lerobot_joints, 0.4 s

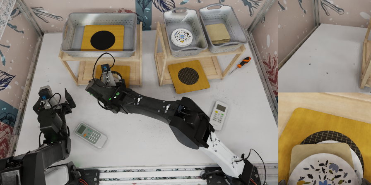R joints 60 143 117 -26 36 35, 387 172 52, 75 14 -64, 20 -98 2, 81. L joints 10 74 4 58 -9 0, 312 389 109, 92 33 -21, 33 -94 -4, 93. Camera -23 50 808, 44 -1 -90, -2 -100 0
{"right_j1.pos": 60.4, "right_j2.pos": 143.1, "right_j3.pos": 117.0, "right_j4.pos": -26.0, "right_j5.pos": 36.3, "right_j6.pos": 35.2, "right_grip.pos": 87, "left_j1.pos": 9.8, "left_j2.pos": 74.0, "left_j3.pos": 4.0, "left_j4.pos": 57.9, "left_j5.pos": -9.5, "left_j6.pos": 0.0, "left_grip.pos": 100}

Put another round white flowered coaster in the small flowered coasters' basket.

{"right_j1.pos": 65.5, "right_j2.pos": 127.5, "right_j3.pos": 104.6, "right_j4.pos": -32.1, "right_j5.pos": 40.3, "right_j6.pos": 41.1, "right_grip.pos": 83, "left_j1.pos": 9.8, "left_j2.pos": 74.0, "left_j3.pos": 4.0, "left_j4.pos": 57.9, "left_j5.pos": -9.5, "left_j6.pos": 0.0, "left_grip.pos": 100}
